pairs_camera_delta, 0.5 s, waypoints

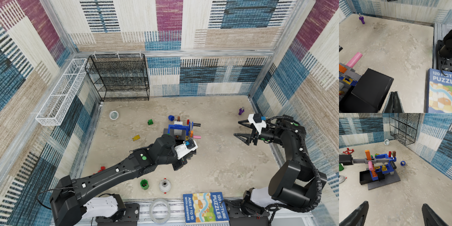R 331 75 777, -83 -18 52, 48 -69 53, 73. L 92 190 726, 81 11 57, 30 76 -57, 0. Camera 915, -2 -62 -79

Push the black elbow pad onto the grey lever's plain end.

R: position x=+0 y=+0 z=-1 rotation rx=+0.2 ry=-0.2 rz=+0.1 grip=+1 | L: position x=+0 y=-10 z=+10 rotation rx=+0.0 ry=+0.2 rz=-0.7
